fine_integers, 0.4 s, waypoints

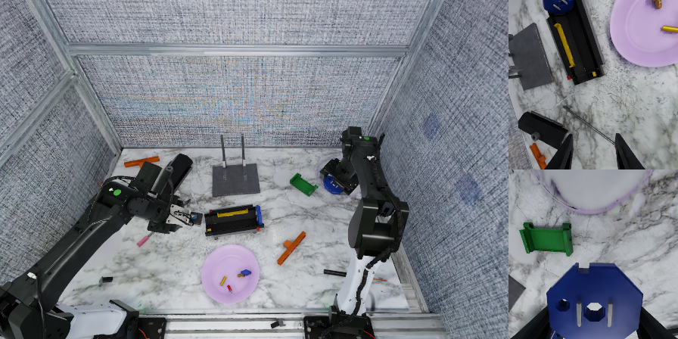R 423 -345 153, 19 6 -98, -69 -70 -18, 75. L 254 160 214, 30 -30 -91, -92 18 -36, 38. Camera -126 -51 887, 65 -1 -76, -1 -100 1
42269,-34474,15332,-27742,11527,-2331,7526,25416,15986,21416,-18667,23714,-6630,3843

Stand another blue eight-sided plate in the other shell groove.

35590,-21766,20638,-23853,12980,1634,3365,21377,7467,22199,-10130,24333,-7287,3830
